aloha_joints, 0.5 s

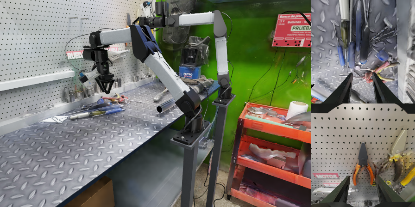R joints 17 101 98 2 17 0, 543 -114 413, 100 0 -3, 0 -100 1, 60. L joints 3 136 131 -85 0 -68, 458 251 92, -1 0 -100, 95 -33 -1, 44. Camera -231 826 352, 53 -77 -36, -83 -56 0
[0.054, 2.381, 2.291, -1.490, 0.005, -1.188, 0.48, 0.301, 1.759, 1.702, 0.030, 0.295, -0.004, 0.65]

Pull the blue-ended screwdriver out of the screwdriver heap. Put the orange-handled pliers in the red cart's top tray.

[0.054, 2.393, 2.199, -1.395, 0.003, -1.090, 0.48, 0.261, 1.967, 2.013, -0.063, 0.246, -0.007, 0.65]
